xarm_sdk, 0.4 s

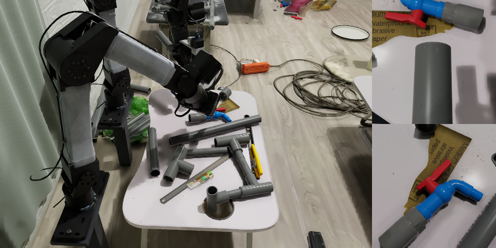R 306 110 95, 27 62 -74, 89 -45 -4, 55. L 249 283 127, 26 -39 -88, -84 -54 -1, 27. Camera 275 -654 653, -3 77 -64, 100 4 0
right.set_servo_cartesian([305.7, 110.3, 94.8, -176.9, -42.3, 61.3])
right.set_gripper_position(495)
left.set_servo_cartesian([249.0, 282.6, 127.4, -179.3, -28.0, -57.7])
left.set_gripper_position(239)

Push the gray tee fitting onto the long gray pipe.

right.set_servo_cartesian([277.1, 53.2, 117.1, -178.8, -49.3, 66.3])
right.set_gripper_position(506)
left.set_servo_cartesian([246.0, 273.8, 129.0, -181.1, -29.9, -57.5])
left.set_gripper_position(0)
